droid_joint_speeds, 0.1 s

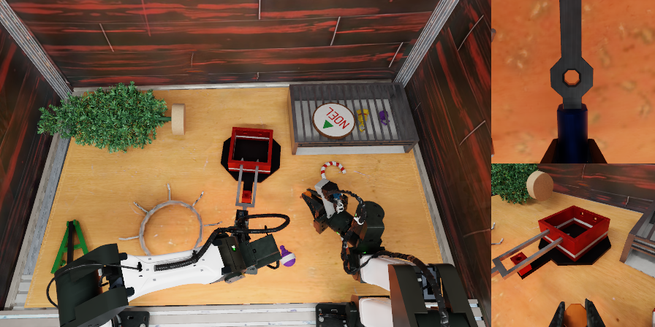R joints 4 80 7 54 -38 -12, 300 -204 110, 75 61 -26, 63 -78 -1, 16. L joints -70 106 67 -42 -17 -62, 164 -20 45, 32 -4 -95, -13 -99 0, 20. Camera -20 -46 924, 46 0 -89, -2 -100 -2

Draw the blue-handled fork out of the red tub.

[0.00, 0.00, 0.00, 0.00, 0.00, 0.00, 1.00, -0.06, 0.04, -0.19, 0.29, -0.17, -0.03, 1.00]
